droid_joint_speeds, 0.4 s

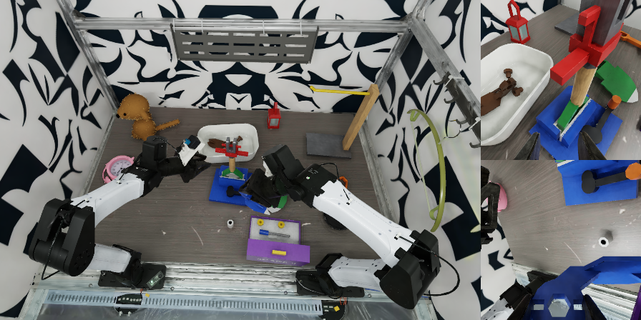R joints 43 70 62 -45 -18 68, 200 -44 218, 20 62 -76, -24 -72 -65, 39. L joints -17 79 43 3 37 20, 332 98 179, 47 -77 -44, -85 -53 1, 34. Camera -169 -36 925, 56 2 -82, 4 -100 0

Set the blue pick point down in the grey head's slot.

[0.08, -0.16, -0.28, 1.10, 0.31, 0.37, 1.00, -0.39, -0.18, -0.77, 1.58, -0.47, -0.86, 0.57]
